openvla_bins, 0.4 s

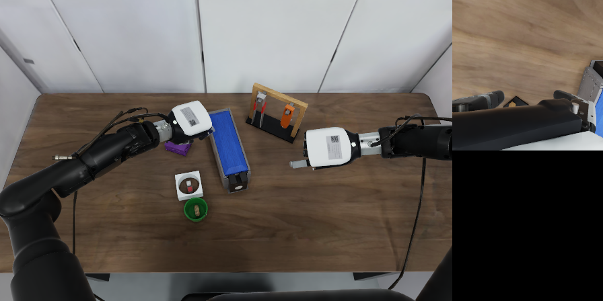R 214 26 766, -5 31 95, -97 23 -13, 65, tips -50 115 172, -46 198 168, -39 123 101, -55 122 97, -76 121 92. L -85 -34 838, -5 35 93, 93 -33 18, 15, tips 28 139 173, 26 171 172, 27 120 107, 46 120 106, 66 124 106. Camera 828, 0 -47 -88

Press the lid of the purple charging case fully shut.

128 128 128 128 128 128 194 128 128 128 128 128 128 128 128 128 128 128 128 128 128 128 109 122 146 132 125 123 10 127 130 127 128 126 127 128 128 128 128 128 128 128 128 128
